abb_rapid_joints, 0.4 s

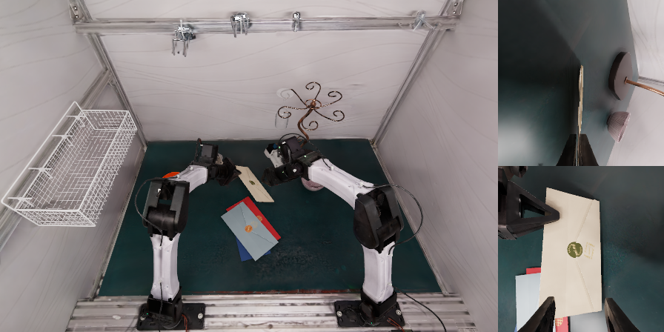R joints 29 118 97 -36 -15 10, 439 -17 124, 35 48 -80, 45 -84 -30, 48. L joints -11 125 88 -12 33 -56, 512 106 65, 42 -64 -65, 34 -55 76, 2. Camera -122 63 883, 64 0 -77, -1 -100 -1
T_ROB_R: MoveAbsJ [28.8,117.5,97.1,-35.8,-15.3,10.0], vmax, fine, tool0;
T_ROB_R: g_MoveTo 47.6;
T_ROB_L: MoveAbsJ [-11.2,125.1,87.6,-11.7,33.3,-56.2], vmax, fine, tool0;
T_ROB_L: g_MoveTo 1.5;

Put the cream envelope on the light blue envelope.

T_ROB_R: MoveAbsJ [27.1,100.1,84.1,-44.1,-2.0,-6.7], vmax, fine, tool0;
T_ROB_R: g_MoveTo 41.4;
T_ROB_L: MoveAbsJ [-12.4,106.1,66.9,-9.2,36.7,-52.2], vmax, fine, tool0;
T_ROB_L: g_MoveTo 0.0;
